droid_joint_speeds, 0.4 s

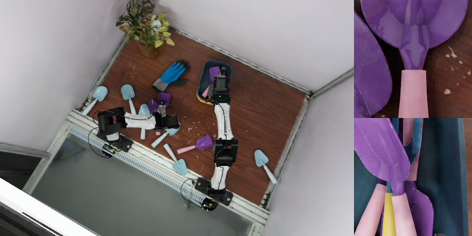R joints 27 122 105 -41 8 13, 490 -82 127, 51 10 -85, 19 -98 0, 37. L joints -51 95 47 -35 -26 -73, 228 130 18, 39 18 -90, 39 -92 -2, 23. Camera -36 -100 1482, 20 10 -97, 46 -89 0

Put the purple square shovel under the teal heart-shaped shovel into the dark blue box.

[0.08, -0.21, -0.15, -0.23, 0.12, 0.32, 0.54, 0.00, -0.08, 0.07, -0.13, -0.03, 0.02, 0.84]
